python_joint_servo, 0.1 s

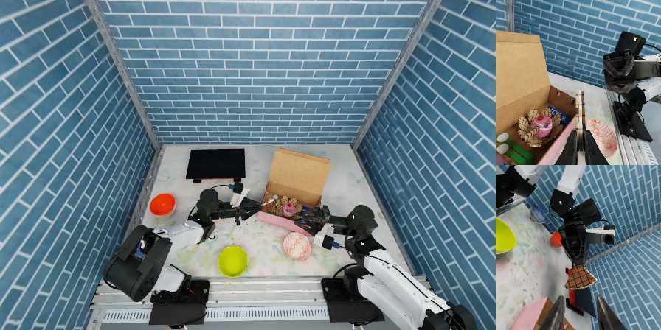R joints 14 43 13 31 -66 -60, 171 -104 242, 17 98 0, 49 -9 87, 32. L joints -28 79 26 50 54 -14, 230 23 220, 12 -99 -3, -95 -13 29, 8. Camera -135 77 889, 64 -2 -77, -1 -100 1
right.servo_j([0.246, 0.751, 0.233, 0.535, -1.153, -1.043])
right.gripper.move(0.032)
left.servo_j([-0.492, 1.383, 0.450, 0.879, 0.943, -0.248])
left.gripper.move(0.008)

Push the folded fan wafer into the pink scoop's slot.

left.servo_j([-0.513, 1.398, 0.500, 0.904, 1.065, -0.144])
left.gripper.move(0.000)
